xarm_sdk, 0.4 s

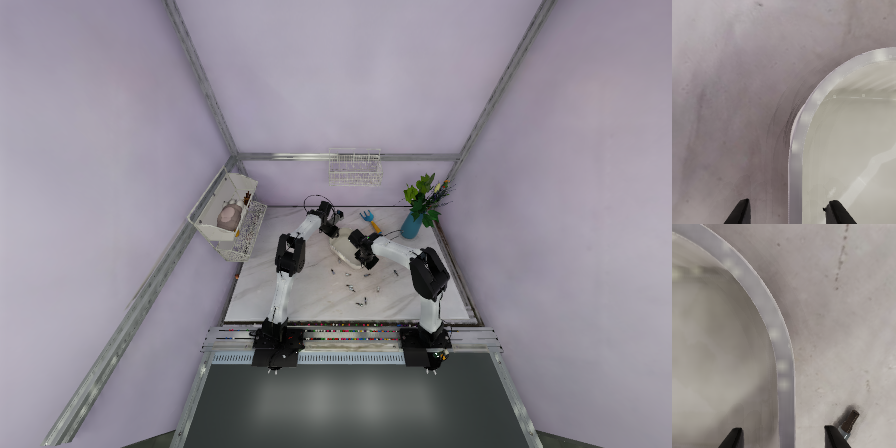R 327 -86 56, 19 -10 -98, -71 -70 -7, 42. L 509 72 58, 24 -42 -88, -71 -69 14, 42. Camera -127 70 919, 63 0 -77, 0 -100 0
right.set_servo_cartesian([326.9, -85.9, 55.5, -175.8, -11.8, -46.6])
right.set_gripper_position(387)
left.set_servo_cartesian([508.9, 71.8, 57.7, 171.0, -27.5, -41.4])
left.set_gripper_position(387)

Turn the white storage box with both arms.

right.set_servo_cartesian([326.9, -86.0, 55.0, -176.0, -11.8, -46.5])
right.set_gripper_position(0)
left.set_servo_cartesian([509.2, 72.0, 57.7, 171.1, -27.5, -41.4])
left.set_gripper_position(0)
